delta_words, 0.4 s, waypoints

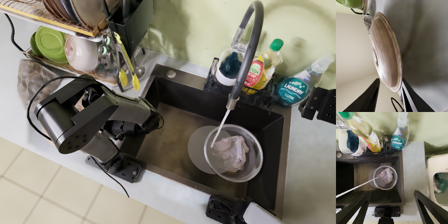R 374 388 187, 18 88 44, 92 0 -39, 92. L -247 637 250, -84 48 25, 45 88 -16, 46. Camera 907, 1 90 43, 100 -1 0

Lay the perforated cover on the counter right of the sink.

R right 0 L up 14 away 2 tipaway 1 cw 1
